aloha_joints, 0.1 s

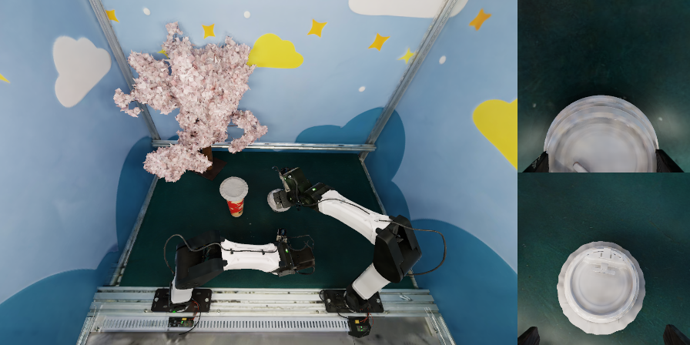R joints 40 95 71 -31 8 12, 361 -75 150, 53 21 -82, 35 -93 -1, 91. L joints -77 109 72 -44 -20 -68, 134 -41 44, 35 -5 -93, -13 -99 1, 72. Camera -120 60 895, 63 -2 -78, 0 -100 3
[-1.347, 1.902, 1.252, -0.773, -0.357, -1.189, 0.78, 0.701, 1.654, 1.239, -0.547, 0.146, 0.217, 0.99]

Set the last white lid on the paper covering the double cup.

[-1.340, 1.880, 1.241, -0.782, -0.366, -1.181, 0.72, 0.701, 1.654, 1.239, -0.547, 0.146, 0.217, 1.00]
